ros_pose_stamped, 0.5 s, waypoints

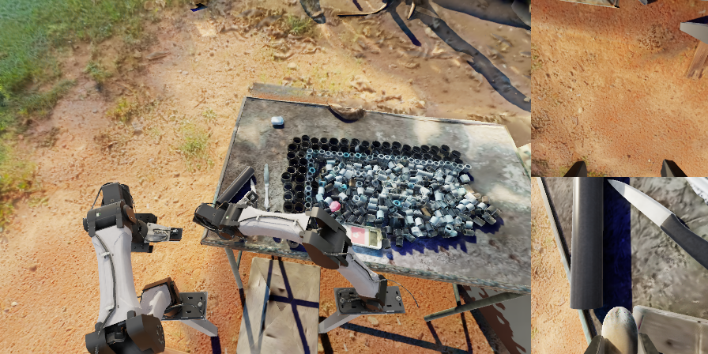R 283 125 81, 68 1 -73, -52 -70 -49, 24. L 159 349 172, 23 -3 -97, -97 5 -23, 51. Camera -159 25 955, 55 -2 -83, -3 -100 0
right_pose: {position: {x: 0.2831, y: 0.1248, z: 0.0807}, orientation: {x: -0.858, y: 0.359, z: -0.336, w: 0.148}}
right_gripper: {position: 0.0236}
left_pose: {position: {x: 0.1592, y: 0.3492, z: 0.1724}, orientation: {x: -0.685, y: 0.720, z: -0.089, w: 0.072}}
left_gripper: {position: 0.0514}

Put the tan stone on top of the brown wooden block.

right_pose: {position: {x: 0.2804, y: 0.1280, z: 0.0808}, orientation: {x: -0.862, y: 0.347, z: -0.338, w: 0.145}}
right_gripper: {position: 0.0195}
left_pose: {position: {x: 0.1592, y: 0.3492, z: 0.1724}, orientation: {x: -0.687, y: 0.718, z: -0.085, w: 0.072}}
left_gripper: {position: 0.0521}
